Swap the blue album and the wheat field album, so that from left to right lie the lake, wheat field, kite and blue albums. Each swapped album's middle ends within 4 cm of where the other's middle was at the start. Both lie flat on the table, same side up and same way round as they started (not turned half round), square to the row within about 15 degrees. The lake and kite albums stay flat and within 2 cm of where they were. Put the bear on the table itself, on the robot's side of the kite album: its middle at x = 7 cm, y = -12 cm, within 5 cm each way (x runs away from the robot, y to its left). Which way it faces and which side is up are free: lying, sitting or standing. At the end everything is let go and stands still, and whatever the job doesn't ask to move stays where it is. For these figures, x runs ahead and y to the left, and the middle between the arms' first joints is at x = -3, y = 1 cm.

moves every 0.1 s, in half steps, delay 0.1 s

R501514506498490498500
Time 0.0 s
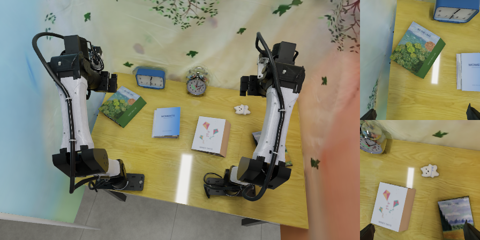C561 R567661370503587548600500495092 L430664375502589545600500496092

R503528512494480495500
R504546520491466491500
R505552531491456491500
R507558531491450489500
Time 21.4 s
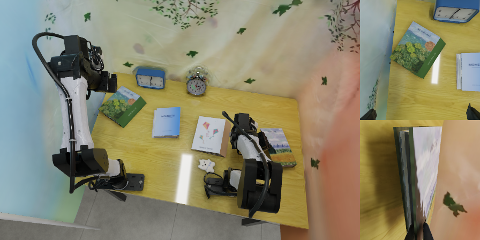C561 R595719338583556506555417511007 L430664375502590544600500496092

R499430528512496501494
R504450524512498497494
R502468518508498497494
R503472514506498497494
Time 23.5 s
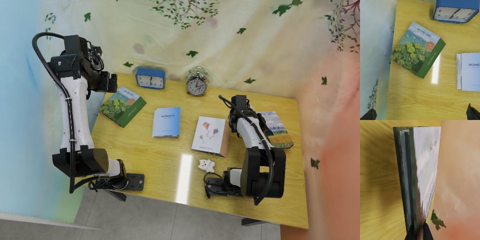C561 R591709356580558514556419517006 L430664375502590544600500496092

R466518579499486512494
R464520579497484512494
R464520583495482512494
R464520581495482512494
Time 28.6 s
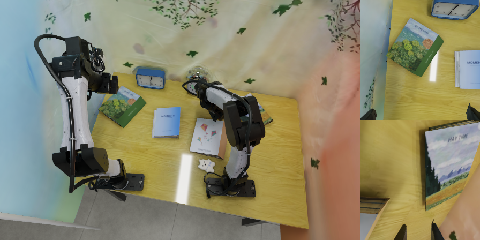C561 R557720378564576512570436531023 L431667375505591542600497495092

R425464523525538531500 L553552495487506467492
R435468526526532525500 L547544493489506471495
R431470525527536529493 L555546491489508467494
R426470521521538530493 L561552494488508463494
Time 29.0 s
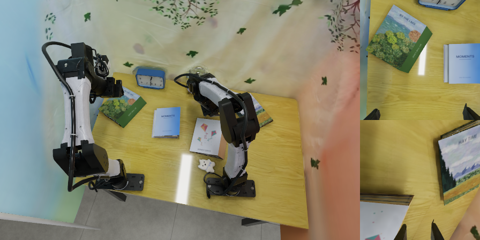C561 R547718379556583506581444518021 L436675374517592535599484494083

R436472522522532524500 L555544491489508469500
R429474523522534526500 L561544492487510465494
R424472519519538530500 L567552493486510462494
R436472522520532526500 L559544490487510467500
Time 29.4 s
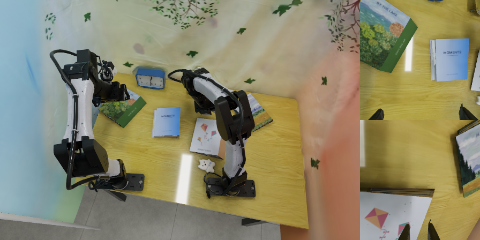C561 R537717379546589500588454505017 L443683373531591529595469493075

R430472521519534528493 L563548490485510464494
R424472519517536530493 L567552491486510460494
R434474520516532524500 L559546490485510466500
R428476515516534526500 L563546488483510464494
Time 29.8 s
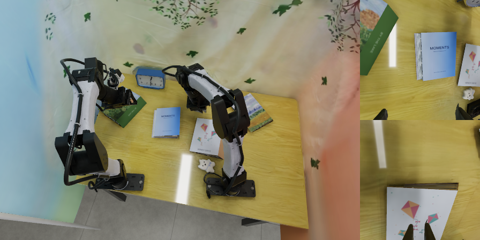C561 R525716380533594497594467489010 L451693371548586519588453494068

R422478516515536530500 L567550491484510460494
R434476518516532526500 L559542488485510466500
R430480517513534527500 L562544484483510464495
R422484520515536530500 L568546487486510460495
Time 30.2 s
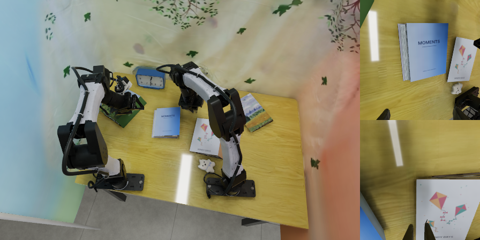C561 R516716379521597494595478476010 L458700371560579513580440494061

R434484520514532525500 L558540486485508464500
R434488520514530523490 L556536483483508466494
R440490522514528523490 L554528487487508467494
R442490522514526521500 L552530487485508468500
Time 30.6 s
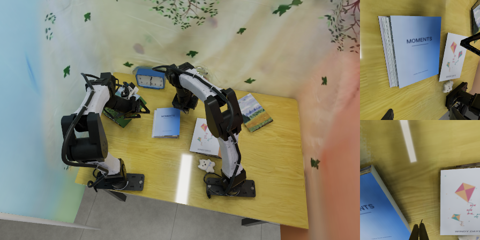C561 R508718379511599492593487466000 L464707370570571506572430495054

R454488520512524517500 L544526486487506473500
R470494517511518513500 L537516488492506477500
R482500518511514507500 L533510487494504479500
R491506513508510503500 L529508489494504483500
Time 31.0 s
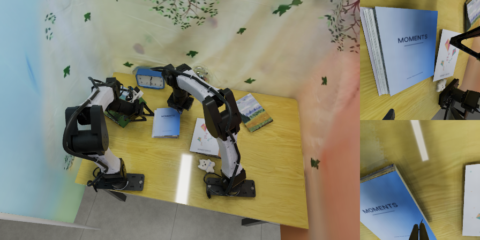C561 R501720380503600495591495458000 L468712369577564501564423498053

R495506510508508501500 L527508489493504485500
R497506510508506501500 L525510490493504485500
R497504510508506501500 L525510488493504485500
R497504512508506501500 L523510488491504485500
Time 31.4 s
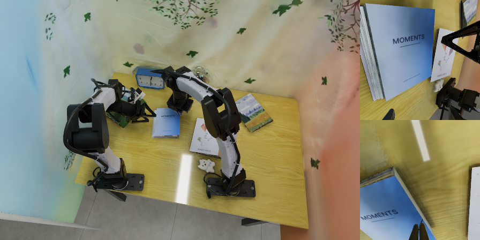C561 R501723380502600495590496457000 L470714369579561500561421498053

R497500514508506501500 L521506488493504487500
R497494512508506501500 L519502490495504489500
R497490512508506501500 L517500492497504492500
R497488514508506501500 L515500491499504492500
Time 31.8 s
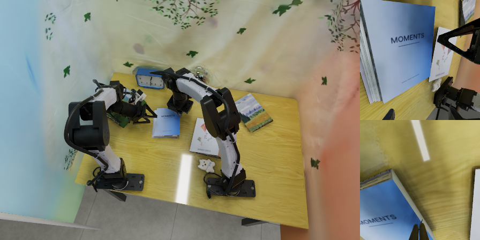C561 R501725380502600494590495457000 L471715369581559498559419500053

R497486514508506501500 L513500491499502492500
R497486514508506501500 L513500491499502494500
R497486514508504501500 L511500493499502494500
R497486512508502503500 L506498497
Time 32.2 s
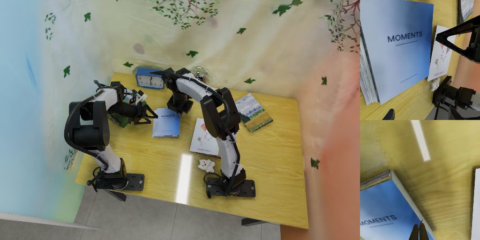C561 R501725380502600495589496455000 L473715368582557497557418500053

R497486510508502503500
R499488508
R502488504
R502488504
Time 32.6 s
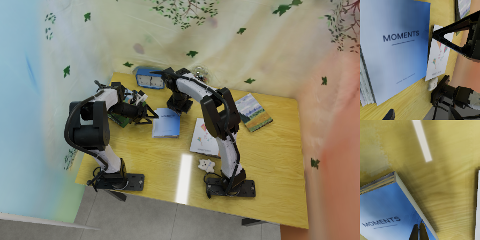C561 R500725381501600496589497454000 L473715368583556497556417500053

R502488504
R502488504
R500490502
R500494502
hold
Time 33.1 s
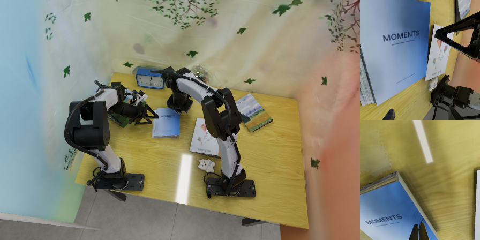C561 R500724382501600498589498454000 L473715368583556497556417500053

hold
hold
R492518495
R483534492
R489538489
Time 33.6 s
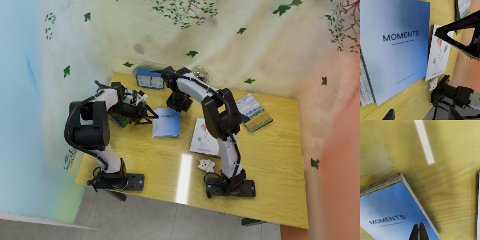C561 R499724382500600500589500454000 L473715368583556497556417500053

R497540486492500495500
R505540490492502495500
R507546491492502495500
R511546487491500493500
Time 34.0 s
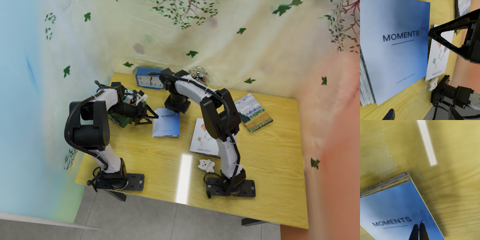C561 R497726382498600502589502455000 L473715368583556497556417500053

R518544486491500493500
R523540488491500493500
R531538489490500495500
R533536491492500495500
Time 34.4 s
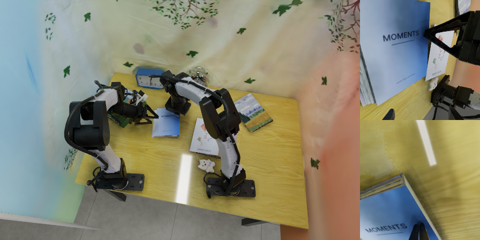C561 R498728381499600502589502455000 L473715368583556497556417500053

R541538490490500495500
R545540488489500493500
R547542489489500493500
R541542488489500493500
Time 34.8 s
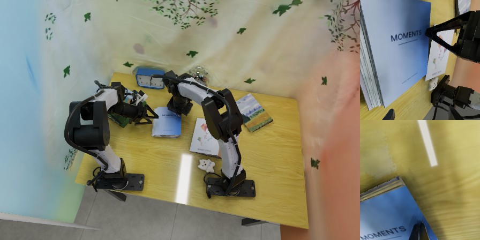C561 R500729382497600503589503455000 L473715368583556497556417500053

R540544486489500491500
R540546486489500491500
R536544485487502491500
R528542485487502489500
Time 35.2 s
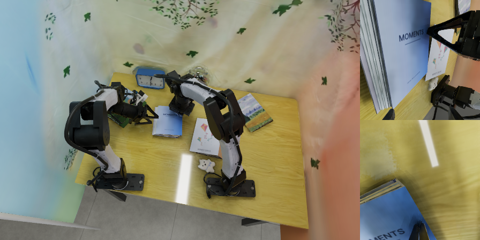C561 R502729382496600503589505455000 L473715368583556497556417500053

R526542484487502489500
R524542484487500489500
R524542484487500489500
R524540484487500489500
R524540484487502489500
R524542484487500489500
R523540486489500491500
R521540486489500491500
R524540484487500489500
R530542485487502489500
R534542485489502491500
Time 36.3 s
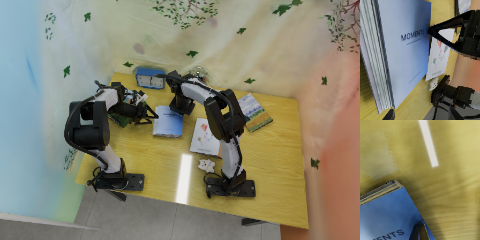C561 R502729382496600503589505455000 L473715368583556497556417500053

R540544486489502491500
R538544484487500491500
R522536484489498493500
R503520490494498499500
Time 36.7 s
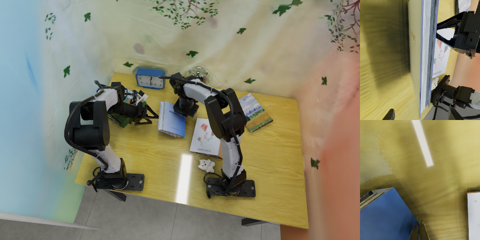C561 R508734381502600499589498454000 L473715368583556497556417500053

R490506495
R482502498
R480500500
R482500502
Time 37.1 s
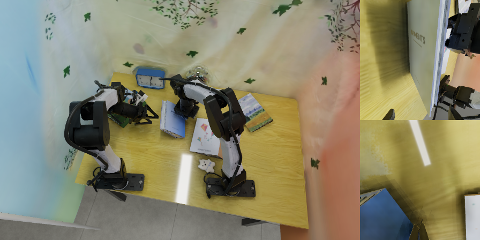C561 R508734380502600498589497454000 L473715368583556497556417500053

R482498502
R482498502
R482496502
R482496502
R481496504
R485496505
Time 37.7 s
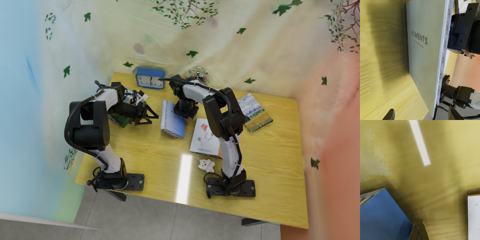C561 R507735380503600498589497454000 L473715368583556497556417500053

R492496503
R496498500
hold
hold
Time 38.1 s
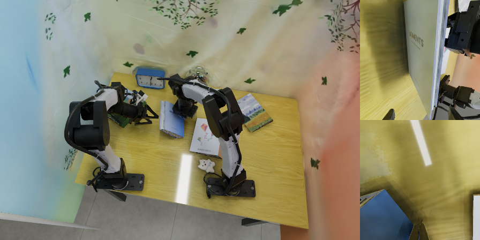C561 R506734381502600499589498454000 L473715368583556497556417500053

hold
L518498498500496500500
L537496496500492500500
L547500491496492500500
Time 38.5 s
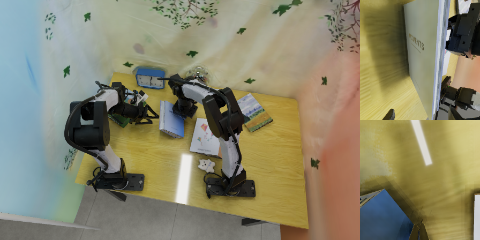C561 R506734381501600499589498454000 L475716368583556498556417498053

L545500490492492499500
L541510494490492501500
L541516494490494501500
L525506494490494501474
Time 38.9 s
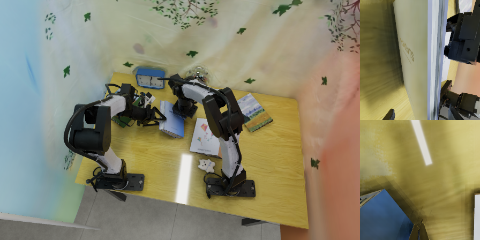C561 R506734381501600499589498454000 L482719368583556499556417497053

L511500495490494501474
L502496498494494501488
L502496500
L502496500
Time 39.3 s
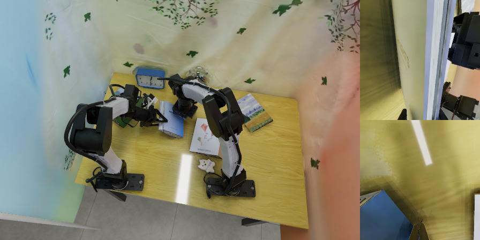C561 R506734381501600498589498454000 L484720367583556499556417501028

L500494500
L500494500502498500473
L500496500502500500473
R520490500 L500472500500502498476
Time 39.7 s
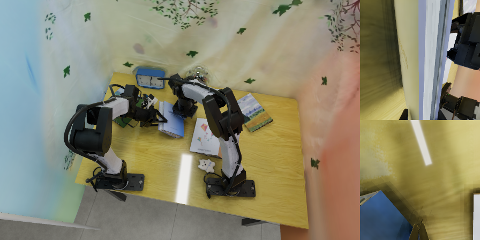C561 R506734381501600498589498454000 L484720367582557500557418502025

R538480498 L500448500500504496476
R557456496504496498514 L502426504502504496477
R569432493512494497506 L506410521513506491478
R563418492516492498500 L507424529519506490478
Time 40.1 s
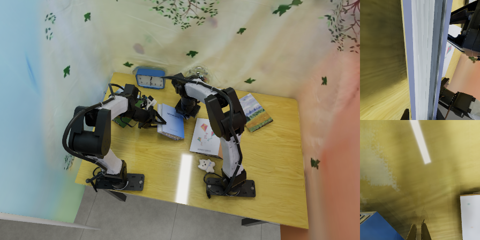C561 R511731380501600498589498454008 L483715364580559494560420509023

R551426495519492496500 L508446525519506490478
R545446494515492491500 L506464519515504491490
R541462490511494489500 L506466517513504491490
R537472494509496491500 L506466517513504491490
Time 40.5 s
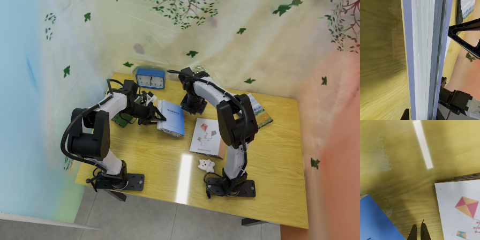C561 R515721379500600505590502457003 L483713365580559495559420506023

R535474495509498491505 L506466517513504491490
R535474493509498493505 L505470515513502491490
R535476493507498493500 L503480508509502493490
R535474493509498493500 L502488504
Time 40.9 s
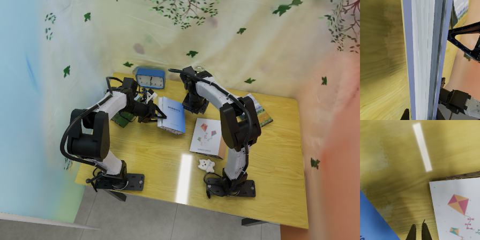C561 R517718379500600507591503458004 L484709366582557497557418501023

R533476495509498493500 L500496504
R533476495509498493500
R531480495507500493500
R527486495505500492500
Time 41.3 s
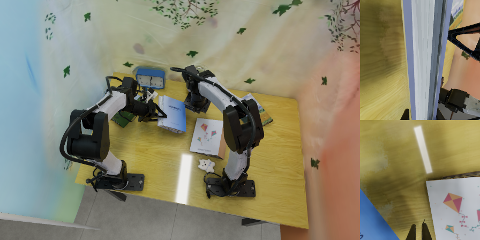C561 R519715379500600510591504459004 L485708367583556497556417499023

R525490494505500492500
R524492496505500492500
R524492496503500492500
R523492494503500492500
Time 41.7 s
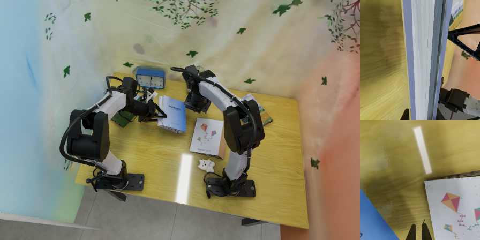C561 R519715379501600510591503459004 L485708367583556497556417499023

R518492498505500494500
R512494499
R508498499
hold
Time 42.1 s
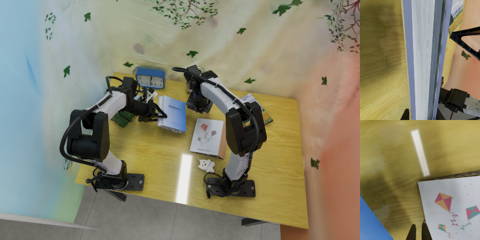C561 R522714378504599512591502459004 L485708367583556497556417499023

hold
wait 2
R509476495506498499500 L529498493
R519452490514496497500 L558494486498502502490
R519452494516496498500 L555496477494502503490
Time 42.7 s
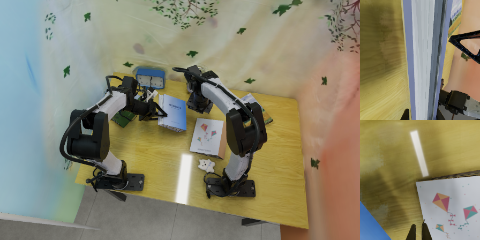C561 R523712378504599513591501460004 L486708368583556499556417497023

R522444496519494496506 L560500462487502505490
R527446493517492494506 L564504464489500507490
R531436489519492492500 L577506457489500507490
R525450494517494494500 L552512461485498509490
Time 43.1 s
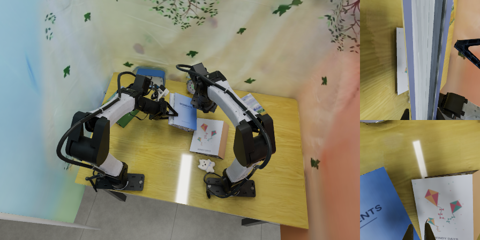C561 R527701375505597524593504463010 L500704366584554496554416491023

R525448494519494494500 L550518463485494511490
R527446493519492492500 L559518468489496511490
R531434489521492490500 L574516463491498509490
R525448494517492494500 L551520469489496511490
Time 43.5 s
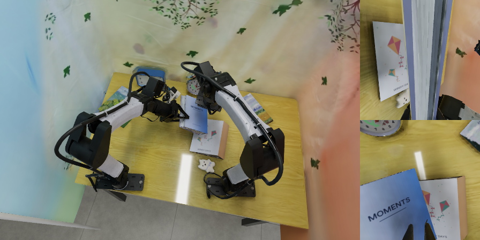C561 R531691373507594535594505467010 L511703361583555493554416491023

R524446498517492494507 L553524475489494511490
R524438498519492492507 L562526480491494511490
R526422497525492492500 L579524478493498511490
R520428504522494496500 L560518486495496510490
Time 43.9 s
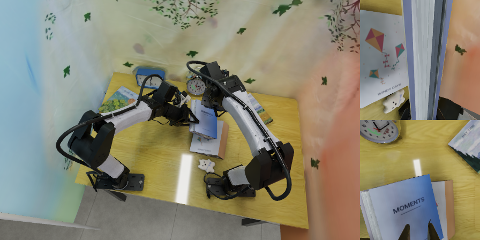C561 R536685371509591541595504470016 L520704357582556490555417493023

R522426504524492496500 L563514490497494508490
R522426502523492494500 L571512489499494508490
R526414499525490492500 L586514482499498508490
R518426502523492494500 L563516488499496508490
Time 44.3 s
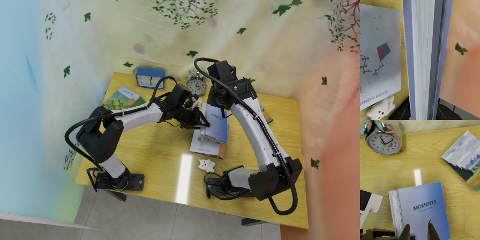C561 R540675369509586551596505474016 L531705354581557488556418493023

R520426502523492494508 L563516490501494508490
R522426500523492494508 L571514491501494508490
R526414499525490494500 L586514484501496506490
R518428498520492496500 L565514488501496506490
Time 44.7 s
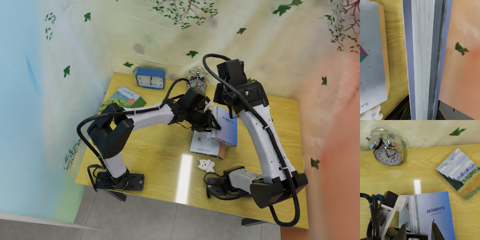C561 R545664368510578561597505478024 L544705350580558485557419492023

R516428498521490494500 L563516488501496506490
R518428498521488494500 L573514489503496506490
R523416494525488494500 L588516483503498506490
R513430495520488496500 L566516484503496506490
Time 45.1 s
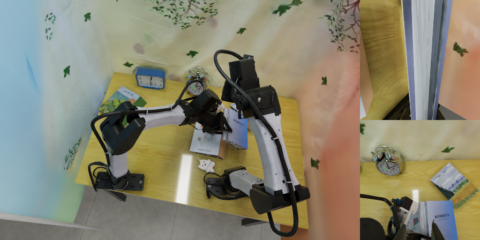C561 R549655366511572568598503480024 L553706348580558484558419491023

R509430495520486498507 L564520486501496506490
R510428497520486498507 L572520487503494506490
R515418495522484496500 L586522482503496506490
R504432496520484498500 L564524480501496508490
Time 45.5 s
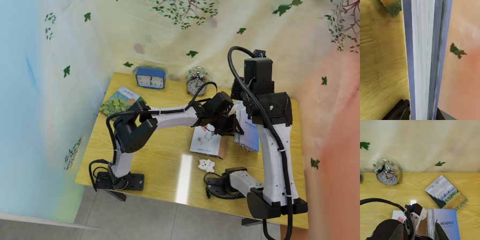C561 R555643364513563577598502482030 L567706345579559483558419489023

R502432496520482496500 L562526482501496508490
R504428498520480496500 L570526485503496508490
R508416499524480496500 L586526480505498507490
R498434502520480498500 L564526480503498506490
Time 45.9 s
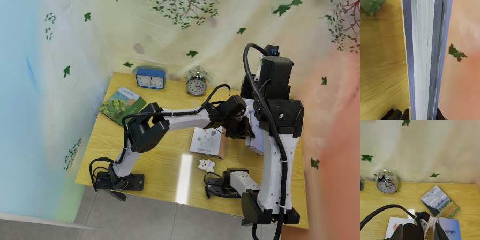C561 R560633361513554583599501484030 L578708343578560481559420488023

R490444503516478498506 L564530478503496506490
R491446505516480500506 L570530481503496506490
R496440504518482498500 L587532478504496504490
R491458509512482499500 L562534478503496506490
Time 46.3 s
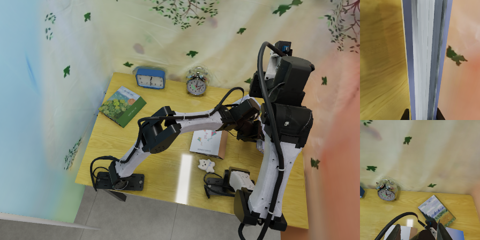C561 R562626359511547587599500487036 L588709340577560479559420487023

R484474515508482501500 L562540478503496506490
R484486519504484502500 L568542479503496506490
R486488519502488502500 L570540483506496505490
R488488517502490502500 L540556484505496507490
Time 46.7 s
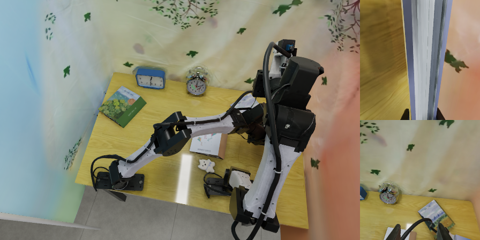C561 R562623358508544589600499491036 L598713338576561478559421486023

R490488517502492504500 L513566489504496504490
R491492511502494504500 L494564499504494504514
R493494507 L478572502503494508508
R496496502 L468578501501494512514
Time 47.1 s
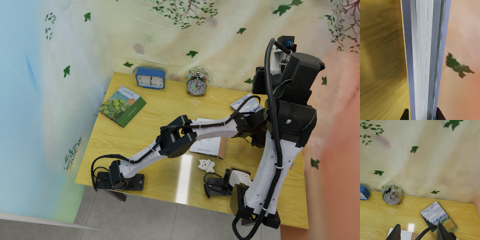C561 R561623360505544590600500494036 L602718336577559478557420485028

R498496500 L468564503503494510505
L473544505503494506500
L480524504504494504500
L483514504506494503510
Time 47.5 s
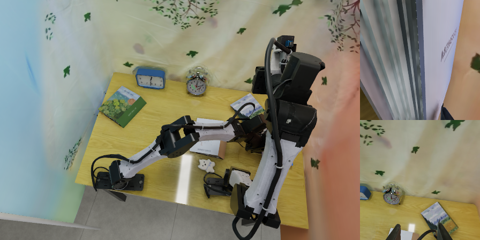C561 R561622361505544590600500495036 L598729335575562477561422486037

L485510507506494503511
L485510507506494503505
L487510509506494501500
L487512509506494503500
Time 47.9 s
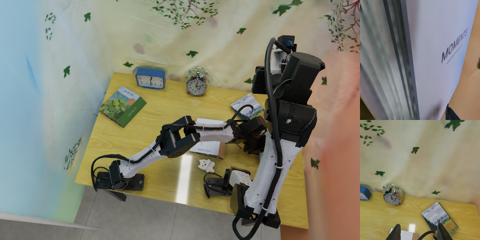C561 R561622361505544590600501494036 L598732335575562477560421486047

L485514509504494502500
L487512509506494503500
L487510509504496504500
L487506509504496504500
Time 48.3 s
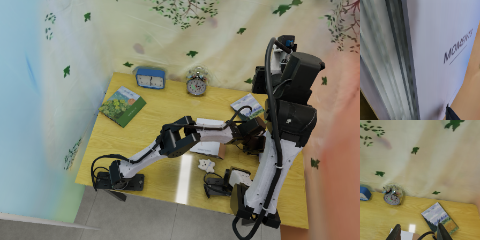C561 R561622361505544590600501494036 L597733335575562477560421486047

L489504509504496502500
L489504507506494503500
L489506507506494505500
L491504507506494505500
